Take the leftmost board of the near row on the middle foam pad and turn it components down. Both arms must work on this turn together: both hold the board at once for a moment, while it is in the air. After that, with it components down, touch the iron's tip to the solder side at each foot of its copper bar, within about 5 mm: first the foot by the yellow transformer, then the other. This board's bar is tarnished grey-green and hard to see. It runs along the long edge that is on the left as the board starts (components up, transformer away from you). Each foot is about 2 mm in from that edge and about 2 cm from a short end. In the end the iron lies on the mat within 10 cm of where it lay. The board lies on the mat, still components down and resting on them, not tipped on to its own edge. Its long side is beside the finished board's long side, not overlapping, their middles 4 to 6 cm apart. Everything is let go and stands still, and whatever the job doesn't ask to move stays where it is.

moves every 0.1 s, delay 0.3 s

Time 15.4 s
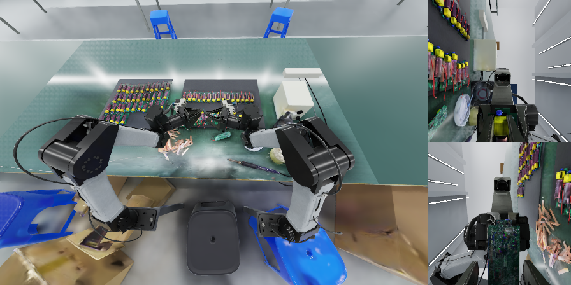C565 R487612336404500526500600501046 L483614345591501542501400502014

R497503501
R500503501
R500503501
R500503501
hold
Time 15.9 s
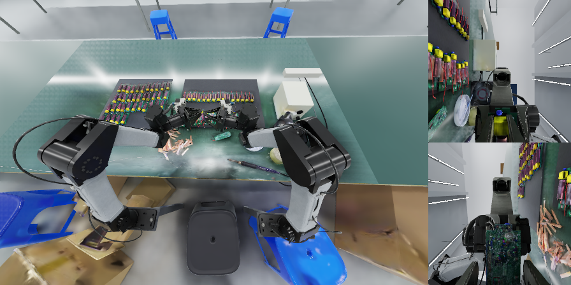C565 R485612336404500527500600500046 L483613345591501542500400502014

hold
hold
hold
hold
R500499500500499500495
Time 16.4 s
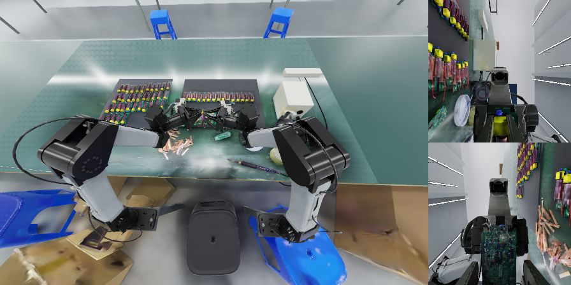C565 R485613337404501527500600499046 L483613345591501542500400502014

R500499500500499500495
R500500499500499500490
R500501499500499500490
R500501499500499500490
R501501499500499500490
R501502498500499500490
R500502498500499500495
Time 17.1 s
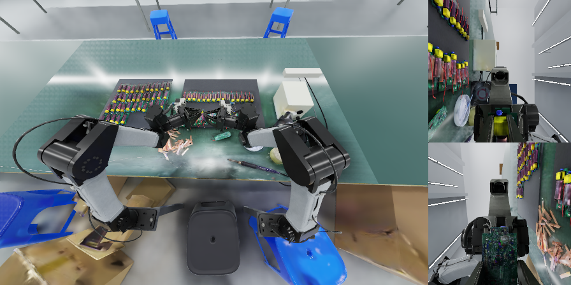C565 R485612337404500527500600499031 L483613345590501543501400502014

R500502498500499500495
R500502498500499500495
R500502498500499499505
R500502498
R500501498
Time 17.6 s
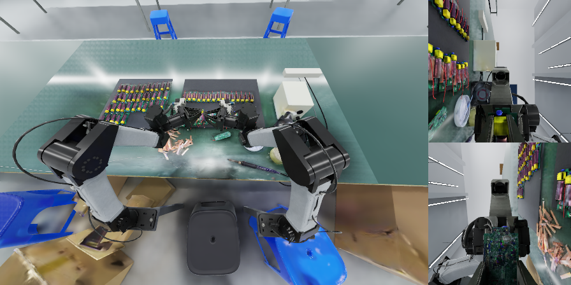C565 R485612337404500527500600499030 L483613345590501543501400501014

R500501498
R500501498
R500501498 L499500501500500500522
R500501498 L500500501500500500522
L500499501500500500512
R500497501
R500497502
R501497502
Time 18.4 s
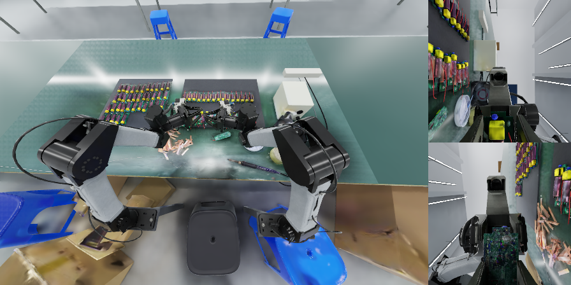C565 R484613336403502524501600498030 L483614345590501543501400502035

R501497503 L487500499
R501498502 L475500497
R501497501 L466502490498500503500
R501498501 L462506486495500507500
R504501499506497497500 L472507480493501513500
R508505496511492494500 L482506476494501517500
R510506493516488491500 L489504474497501519500
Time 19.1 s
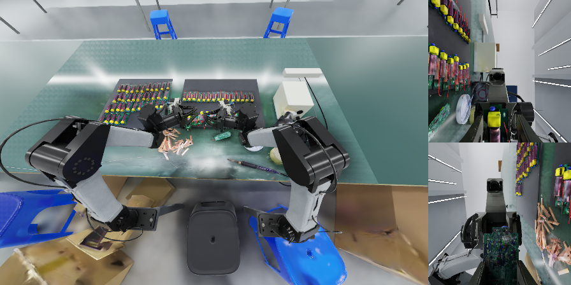C565 R484613336403501524501600499030 L474613344589505544503400506035

R513502493521485491500 L490504477499501520500
R512494493526483492500 L490509480499500522500
R511488493530481493500 L490510483498499523500
R511484492532480494500 L490506487499499523500
R511479493535479496500 L493500490501499522500
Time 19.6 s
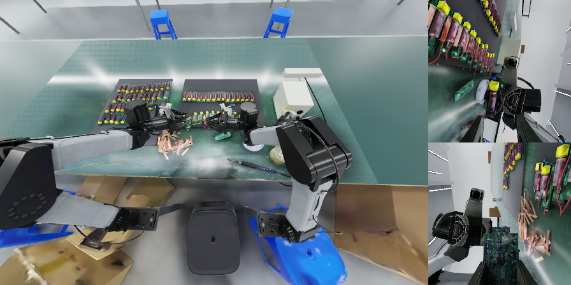C565 R488622334402513514514599506030 L467615333585535540526407525035

R511475495538479498500 L492499491501500522500
R510474497540479499500 L492502490499499522500
R510476499541479499500 L492503494499499520500
R510481501542478500500 L494503497500499516500
R511490503541479500500 L495502502502500511500
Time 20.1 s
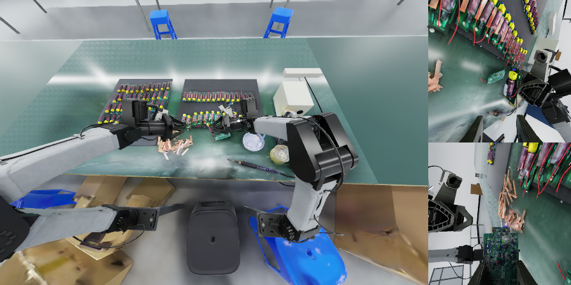C565 R493626329404528494526594524030 L463618323570562534551422536035

R512503503538480498500 L497501503502500506500
R513509503534481496500 L499501504502501504500
R512509503532482495500 L501500503
R512509504531482495500 L502500502
R513509502528483494500 L502500502
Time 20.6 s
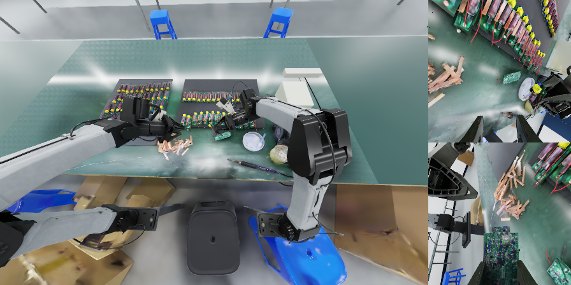C565 R497623325410539480521578559030 L461619322561571535560430538035

R514511502525483493500 L501501501
R515511501523483492500 L501502501
R515512501523483491500 L501503500
R514512500522484491500 L500504500
R514510498521484491500 L500504500
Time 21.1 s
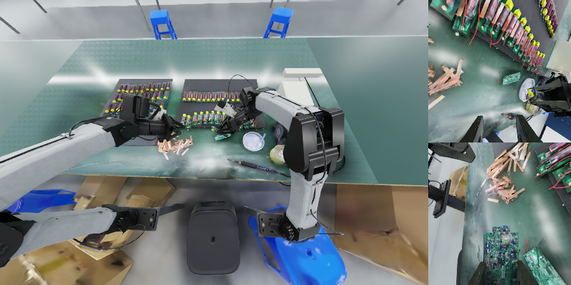C565 R502626324420555476511553584030 L461617322561571535562430536035

R513507496520484491500 L500504500
R513505493520484491500 L500504500
R514501492520484490500 L500504500
R512496493521483491500 L500503500
R510495494521483491500 L500502500
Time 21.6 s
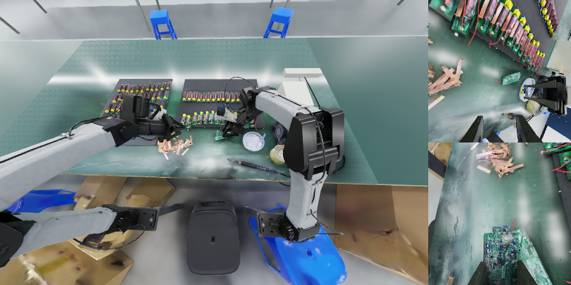C565 R508634323434571477498530595030 L462618322561571535562430535035

R510497494520484491500
R509498493517486492500
R508497494514488493500
R507496494512490494500
R507495495512490495500
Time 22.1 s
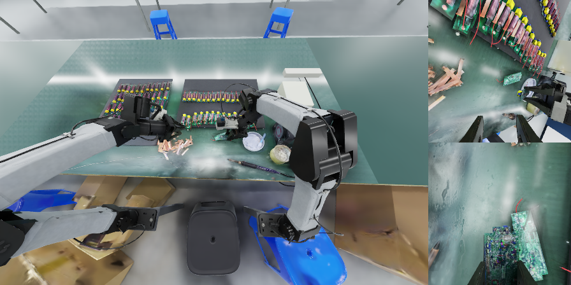C565 R513637321448584484481507598030 L462618322560572535562430536035

R506495495512490495500
R504494496510492496500
R502493496506495498500
R500492497504497499500
R498491498
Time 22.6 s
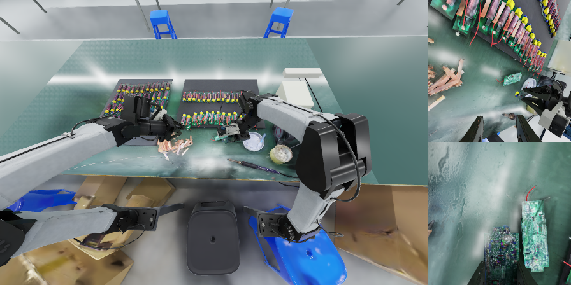C565 R516639319457590491469495595030 L462618322560572535562430536035

R497490497
R496489497
R496489498
R497491498
R498495498
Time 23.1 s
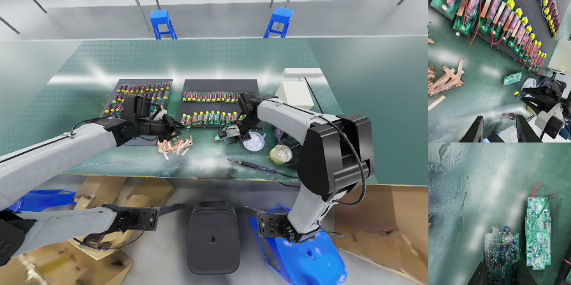C565 R517639319460591492466493594030 L462618322560572535562430536035

R499498498
R499500498
R498500498
R498500498
hold
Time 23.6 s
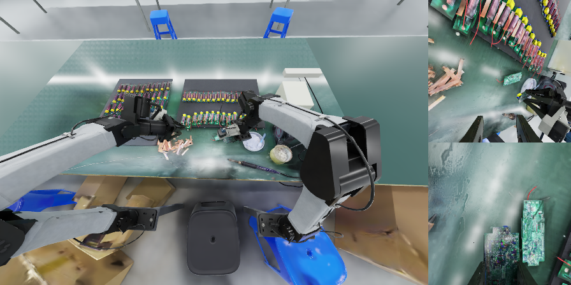C565 R516637319459591494466491594030 L462618322560572535562430536035

hold
hold
hold
hold
R492503498498501500500
R484507495497502500500
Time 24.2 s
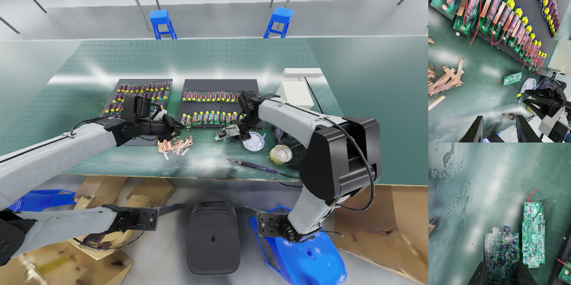C565 R516637319458591493466491594030 L462618322560572535562430536035

R477510494496502500500
R477512494496503500500
R484513497496503499500
R493519499495503498500
R499524501494503497500
R500525502494502497500
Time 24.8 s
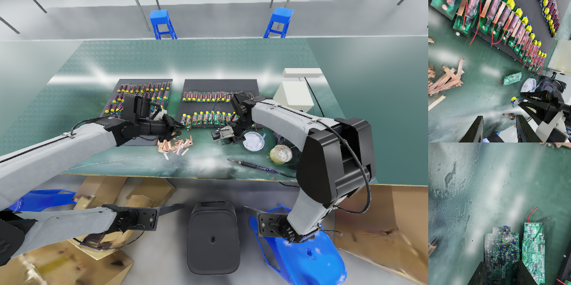C565 R508636316457590492466492594030 L462618322560572535562430536035

R500523503495502498500
R499520504496501498500
R499517505497501498500
R499516506497501499500
R498514507
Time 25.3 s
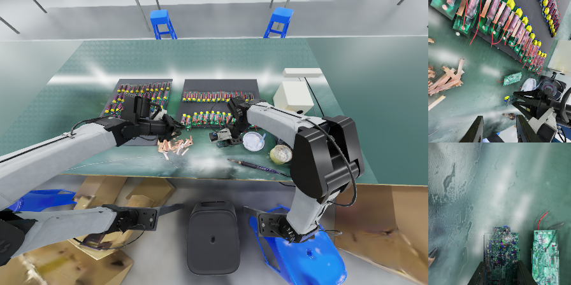C565 R508642315459590487467498594030 L462618322560572535562430536035

R498512507
R498511508499501499500
R498510508
R498510507
R499509507
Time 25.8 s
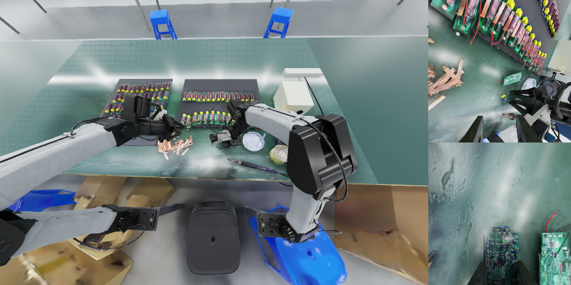C565 R508644314460590485467501594030 L462618322560572535562430536035

R499509507
R499508505
R500504504
R500501503
R500500503
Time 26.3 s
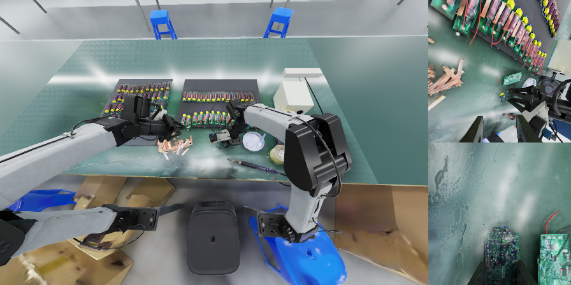C565 R508646315460590485467502595030 L462618322560572535562430536035

hold
hold
hold
hold
hold
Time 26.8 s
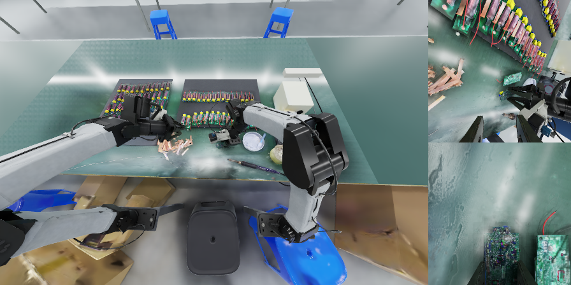C565 R507647316460590485468502595031 L462618322560572535562430536035

R501500500500500500514
R501500500500500500512
R501500500500500500507
hold
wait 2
R500498499
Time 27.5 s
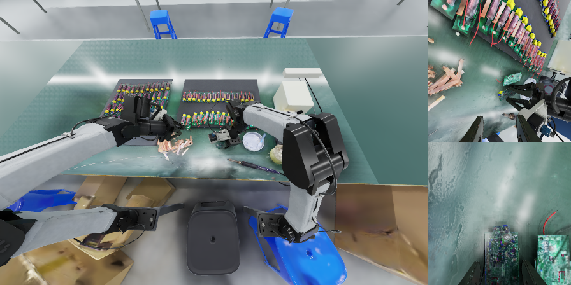C565 R507647316460591485468501595042 L462618322560572535562430536035

R500496499
R500493500502500500500
R500488500503500501500
R500481500505500502500
R501474500506500502500
R501465499505500502500 L508503498
R502460497504500502500 L516507497501500499500
R511466489502505503500 L527512494501500499495
R519469486503510504500 L532521490499499500495
R520476482501511504500 L524526487497498501492
R526486479499515505500 L522529487496497502490
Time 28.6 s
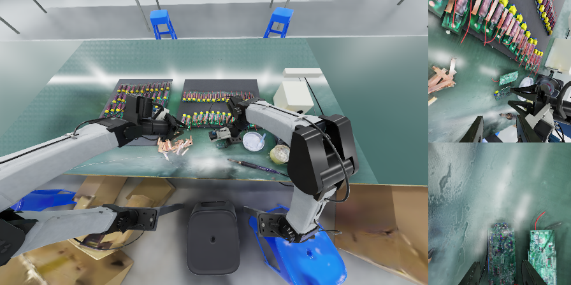C565 R508639316459590488468498595042 L467617323563568536561427532034

R530494474497517506500 L524528489498496502490
R527496473496515506500 L521525490498496502494
R526494474497516507506 L521527488497496502490
R527494472497517508506 L523527490498496502492
R524495473496515507500 L520526490498496502500
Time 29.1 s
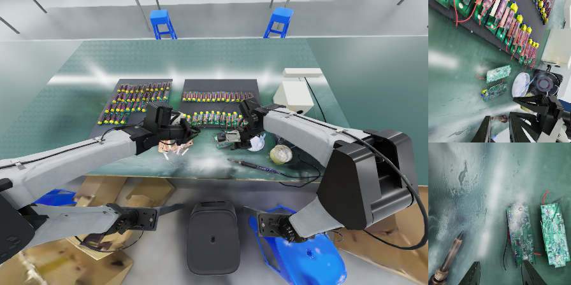C565 R518636308455589497485496599042 L482622319566566535560425529019

R524495474497516507500 L520527489498496502495
R522496475498515507500 L519525491499496502495
R523497473497515506500 L519525491499497502500
R514496482498510505500 L509520493498497503500
R511497484498508505505 L504514497499496502496
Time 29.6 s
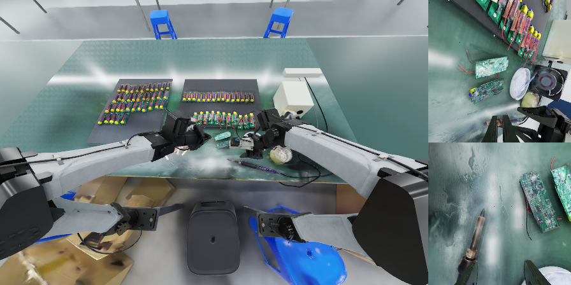C565 R529636299450586506506497600047 L494628316567565536558424529004

R511498485498508505505 L502509500501496501500
R512498484499508505500 L504508499501497501500
R509497486500506505500 L502509498
R507497487499505505500 L501508498
R505498488499505504500 L502507500501498501505
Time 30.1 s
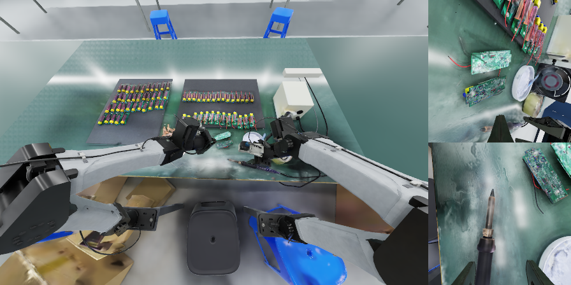C565 R536636294448585510519499598051 L499632314566565537558424530000

R505498488499505504500 L502506500
R505498488499504504500 L502507499
R506498489500504504500 L502505500
R503499490500503504500 L501504500
R500499491500502503500 L500503501
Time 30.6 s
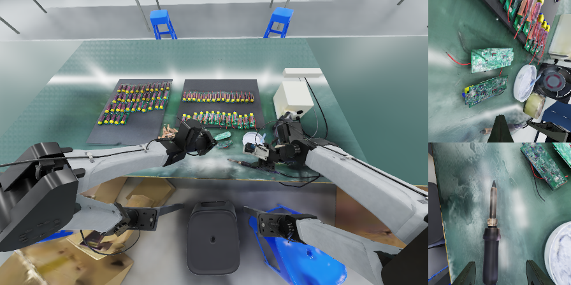C565 R539636292447584513524500597051 L500634314566566536558425531000

R499498493500501503500 L500502502
R499498493 L500502502
R499498493 L500502501
R499498493 L499502501
R499498495 L499502500
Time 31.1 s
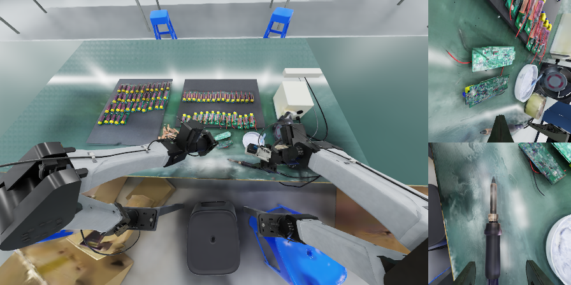C565 R540636291447583514526500596051 L501634314566566537558425531000

R499499497 L499502500
R500500498 L499502499
L499502499
L499502499
L499502499
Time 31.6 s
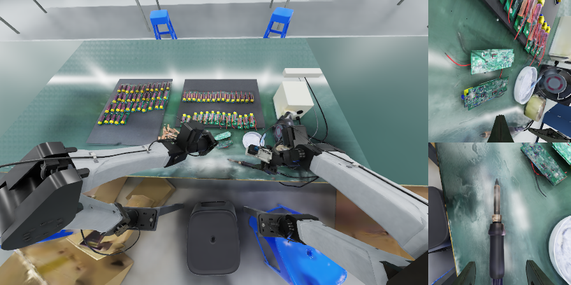C565 R539635290445582515527501596051 L501634314565566538558425531000

L499502499
R499509498 L502511499498501502500
R497515498 L505519500497501503500
R497514498 L506517500497501502500
R497516497 L506510502498500501500
R498518498 L506503505500500500500
R498518497497500499500 L506501505
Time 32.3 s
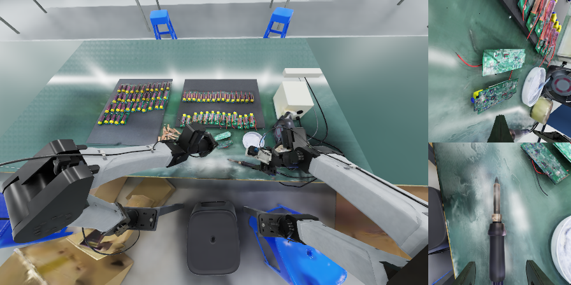C565 R539638290445582517528499596051 L500642313562570535561429534000

R498516497497500499500 L505502505500500500500
R498514498 L504501504
R498514497 L505501505500500500500
R498512497 L504499504
R498512497 L504499504
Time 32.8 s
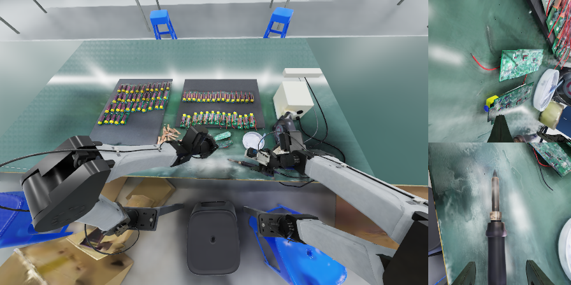C565 R539643290445581517529500596051 L501645313561572534563430535000

R498512498 L503501503
R498512498 L503502503500500500500
R498511498 L502503502
R498508498 L502503502
R498507498 L501503501
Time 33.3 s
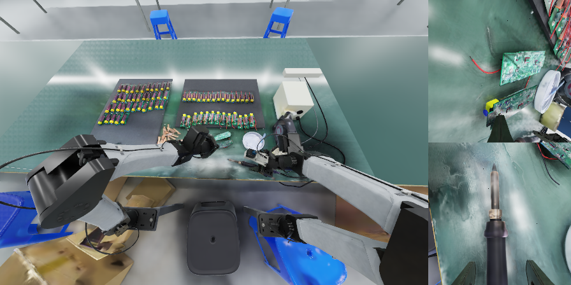C565 R539645290445581517529500596051 L501646314561571534562430535000

R498506498 L501503501
R498506498 L501503501
R498506498 L501503501
R499505498 L501503501
R500503499 L500503500
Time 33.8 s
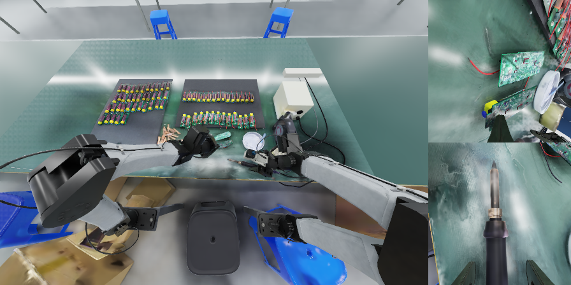C565 R539646289445582517529500596051 L502646314561571534562430535000

L499503499
L499503499
L499503499
L499503499
L499503499
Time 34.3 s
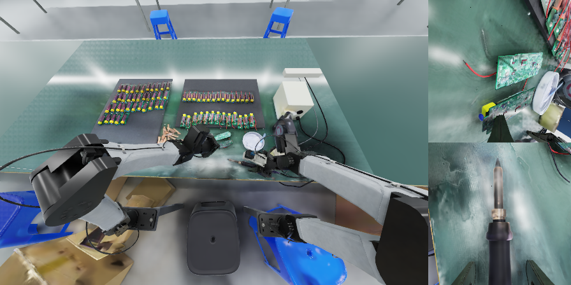C565 R539647289445582515528501596051 L502646314562571534562430535000

L499503499
R500500500500500500491 L498503499
R500500500500500500491 L499502499
R500500500500500500482 L499502499
R500500500500500500482 L499502499
R500500500500500500482 L499502499
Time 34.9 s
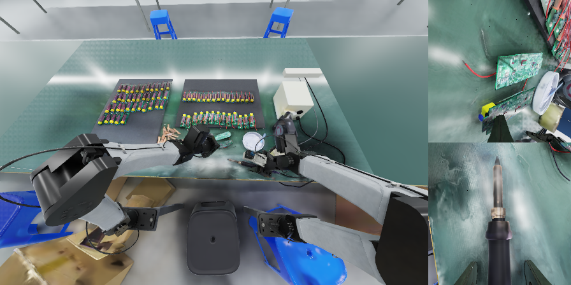C565 R539647289445582515528501596043 L502646314562571534562430535000

R500500500500500500482 L499502499
R500500500500500500484 L499502499
R500500500500500500491 L499502499
R500500500500500500491 L499502499
R500497501502500500491 L499502499
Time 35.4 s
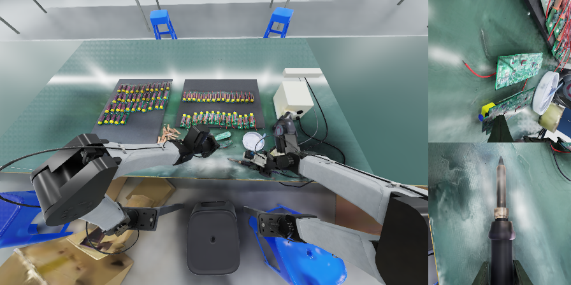C565 R539647289445582515528501596025 L502646314562571534562430535000

R500494501503500500490 L499502499
R500487501506500501490 L499502499
R500480501509500501490 L499502499
R500469503508500501490 L499502499
R500464503505500500490 L499501499
R496462513502500495490 L499501499
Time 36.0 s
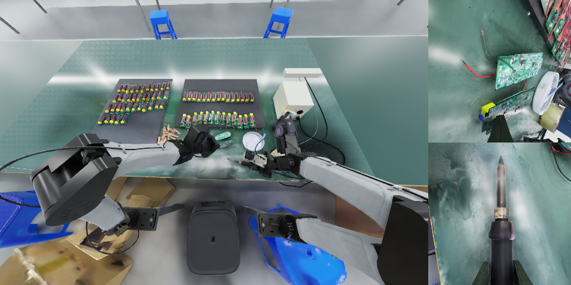C565 R539646289445582518528498596024 L502646314562571534562430535000

R492458528503500490490
R489462535501501484490
R490471535498502481490
R492479535496504478490
R494481535497505477490
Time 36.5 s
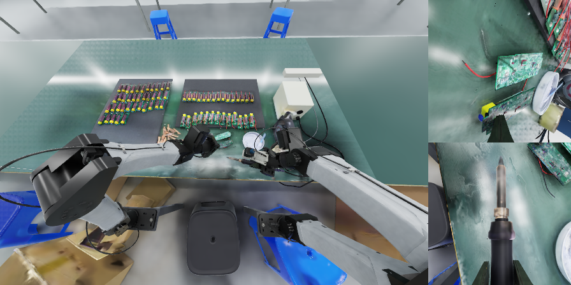C565 R536633290452587514525498597024 L502646314562571534562430535000

R494479536498505477490
R494479536498504477490
R498484529501504484490
R497487526502503486490
R498488521500503487490
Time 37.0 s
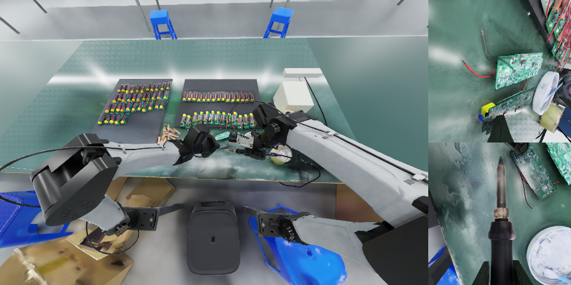C565 R530627301479598502525503597024 L502646314562571534562430535000

R493488524500502487490
R496490519502502491490
R497494515503502494490
R498496510503501497490
R497499509503501498490
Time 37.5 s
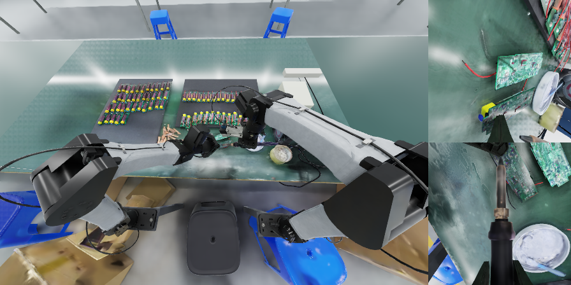C565 R528626308496600498527503596024 L502646314562571534562430535000

R496500508
R497498507
R496499507
R496501507
R497500507
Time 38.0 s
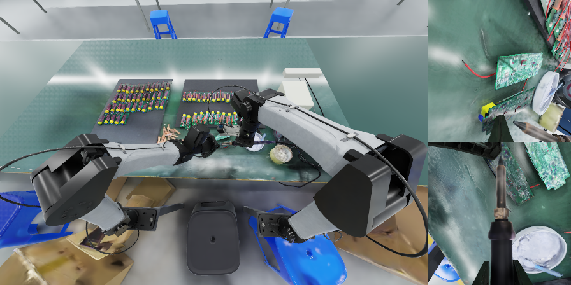C565 R527627309498600498528502596024 L502646314562571534562430535000

R498499505
R500497504
R500497504
R500497504
R500497504
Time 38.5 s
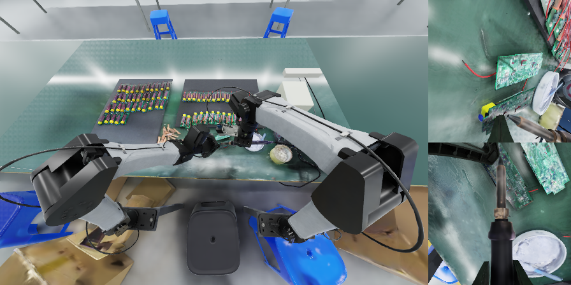C565 R526629309498600499528501596024 L502646314562571534562430535000

R500497504
R499497504
R499497503
R498497503
R499497503
R499498502
hold
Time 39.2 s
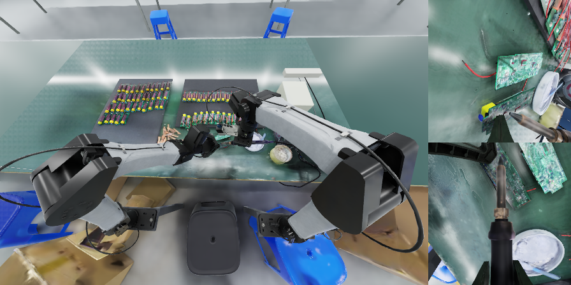C565 R526628310499600500528500596024 L502646314562571534562430535000

hold
hold
R499502501499496499490
R498503503499493499490
R499505502498493499490
R500505501498494499490
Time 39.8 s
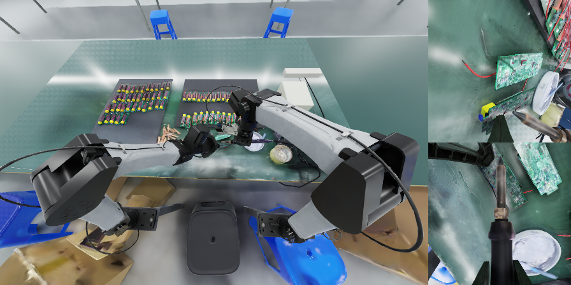C565 R526628311499600501528499596024 L502646314562571534562430535000

R500505500498496499490
R500505499498497499490
R500504499498498499490
R500502499
R501502499
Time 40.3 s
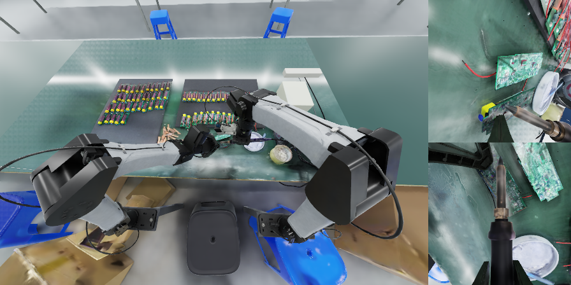C565 R525630312500600499524501597024 L502646314562571534562430535000

R501502498
R501502498
R501502498
R501502498
R501502498
R501502498
R501502498
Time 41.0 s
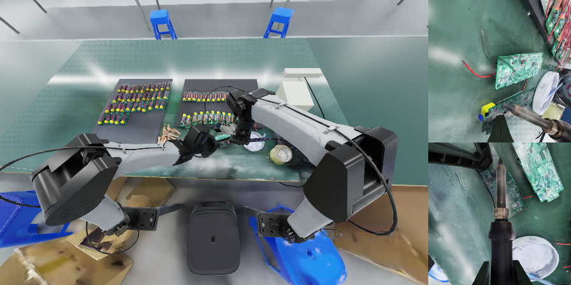C565 R525630312500600499524501597024 L502646314562571534562430535000

R501502498
R501502498
R501502498
R501496497501499501490
R501491496502499501490
R502486495503499502490
R503481495504500502490
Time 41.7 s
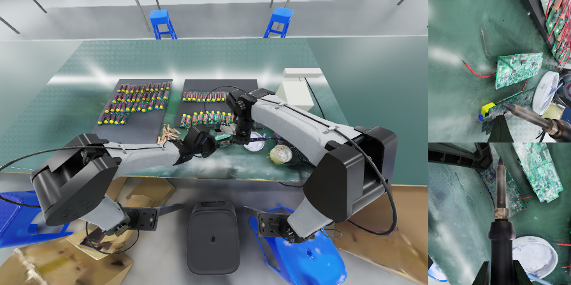C565 R525630313500600499523501597024 L502646314562571534562430535000

R503478494505500503490
R502476497507501504490
R506478501507502504490
R509480503506502503490
R515485505504502502490
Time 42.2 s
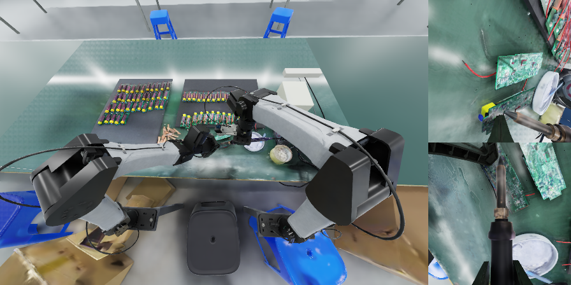C565 R526628311500600500521500598024 L502646314562571534562429535000

R521488508504503502490
R519488508504503502490
R517490507503502502490
R514492506503502502490
R514493506503503501490
